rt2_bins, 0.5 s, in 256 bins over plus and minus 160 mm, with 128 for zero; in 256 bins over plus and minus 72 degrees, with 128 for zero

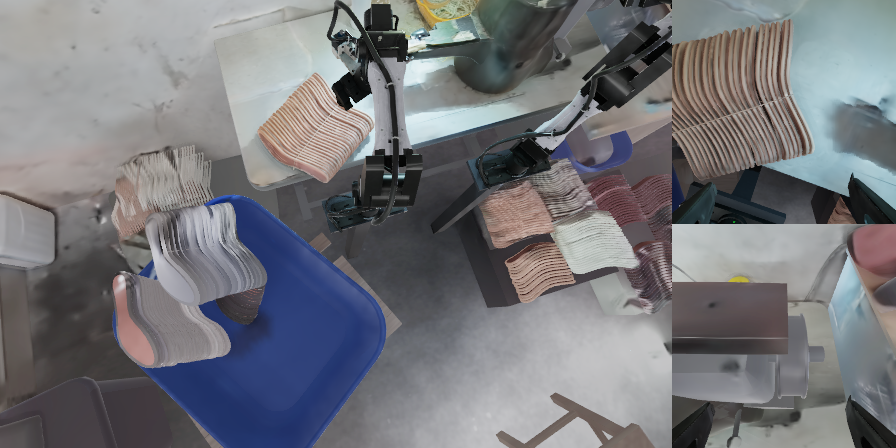R 274 -500 475, 83 0 -55, -1 -100 -1, 92. L 238 193 381, 33 13 -93, 37 -93 1, 92. Camera -261 396 1181, 23 -8 -97, -28 -96 1

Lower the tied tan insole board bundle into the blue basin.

0 128 128 128 128 128 128 0 110 88 56 126 138 174 0
